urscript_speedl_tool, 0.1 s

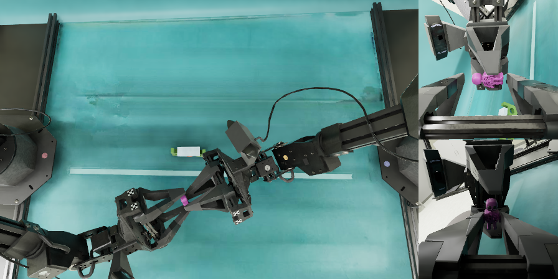R -43 576 39, -91 0 -41, -36 50 79, 12. L -55 573 34, 91 0 42, 20 88 -44, 45. Camera 692, -1 96 27, 100 1 0

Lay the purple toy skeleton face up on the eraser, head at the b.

speedl(in_tool([0.020, -0.002, -0.077, 0.02, 0.05, -0.02]), a=5) # right
rq_move(218) # right
speedl(in_tool([0.004, -0.008, -0.077, 0.00, 0.00, 0.00]), a=5) # left
rq_move(45) # left
